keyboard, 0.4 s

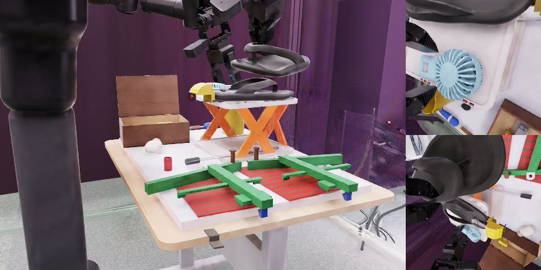R 141 -8 897, 12 71 69, -62 -50 61, 6. L 89 139 1219, 27 94 21, -64 1 77, 60. Camera 336, 0 24 97, 100 0 0

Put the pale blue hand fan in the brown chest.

R> x6 L> s1 x13
